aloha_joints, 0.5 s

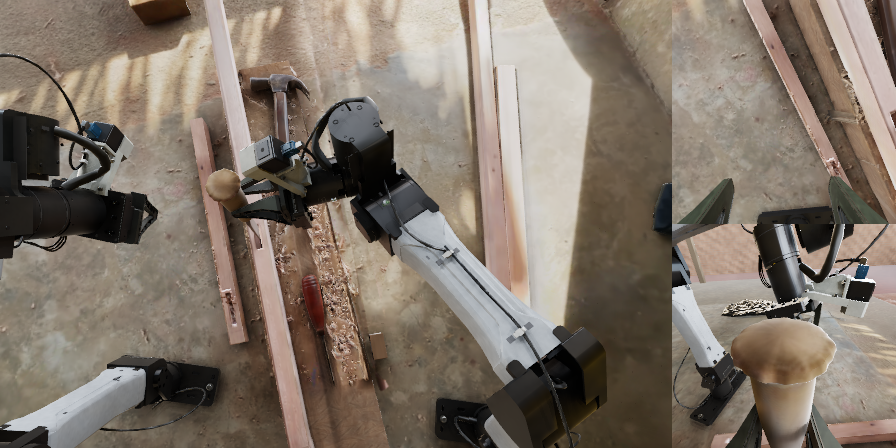R joints 40 114 95 6 -68 -10, 288 142 308, -32 94 -9, 95 32 -4, 30. L joints 5 78 88 -82 3 9, 271 322 253, 32 -3 -95, -9 -100 0, 69. Camera 148 -13 771, 26 5 -96, 12 -99 -1
[0.079, 1.355, 1.530, -1.423, 0.053, 0.156, 0.75, 0.707, 1.993, 1.657, 0.100, -1.183, -0.180, 0.33]

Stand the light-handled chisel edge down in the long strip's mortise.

[0.079, 1.355, 1.530, -1.423, 0.053, 0.156, 0.76, 0.710, 1.993, 1.644, 0.146, -1.201, -0.170, 0.00]
